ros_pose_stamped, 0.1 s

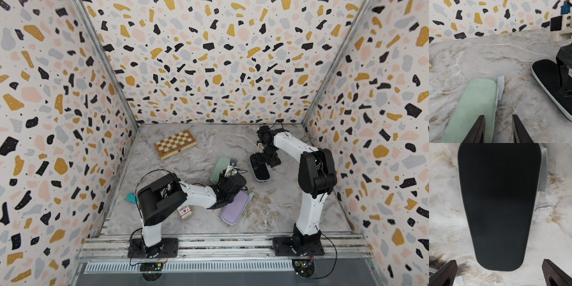R 359 -210 77, -2 0 -100, 14 -99 0, 91. L 313 -37 119, 91 -20 -37, -21 -98 0, 29. Camera -145 62 870, 64 -2 -77, -1 -100 1
right_pose: {position: {x: 0.3587, y: -0.2103, z: 0.0766}, orientation: {x: -0.998, y: -0.069, z: 0.009, w: 0.001}}
right_gripper: {position: 0.0910}
left_pose: {position: {x: 0.3131, y: -0.0373, z: 0.1192}, orientation: {x: 0.822, y: -0.089, z: 0.560, w: 0.059}}
left_gripper: {position: 0.0285}

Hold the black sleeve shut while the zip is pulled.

right_pose: {position: {x: 0.3639, y: -0.2097, z: 0.0611}, orientation: {x: -0.998, y: -0.070, z: 0.008, w: 0.001}}
right_gripper: {position: 0.0916}
left_gripper: {position: 0.0277}
